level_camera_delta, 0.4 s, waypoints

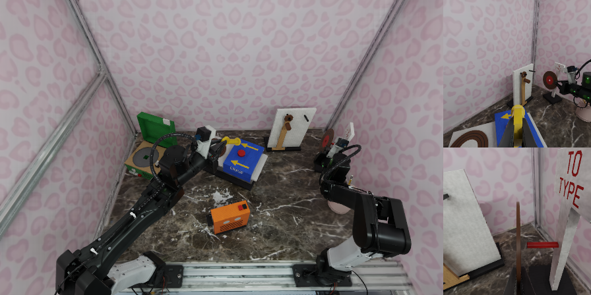R 468 698 568, 29 16 94, 94 14 -31, 3. L 4 502 433, 70 -1 71, 71 0 -70, 8. Camera 887, 0 77 64, 100 0 0

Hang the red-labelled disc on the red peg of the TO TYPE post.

R500503501499500499497 L500501500500500500492
